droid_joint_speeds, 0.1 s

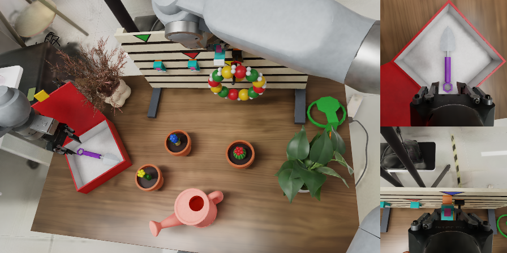R joints 34 65 -68 87 163 -24 75, 604 -59 293, 40 -1 -91, -4 -100 -1, 26. L joints -14 -12 73 -96 2 12 70, 398 444 81, 0 2 -100, -99 17 1, 38. Camera 162 -186 857, 36 28 -89, 11 -96 -26

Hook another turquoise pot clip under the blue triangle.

[0.00, 0.03, 0.00, -0.11, -0.03, -0.07, -0.04, 1.00, 0.00, 0.00, 0.00, 0.00, 0.00, 0.00, 0.00, 0.63]
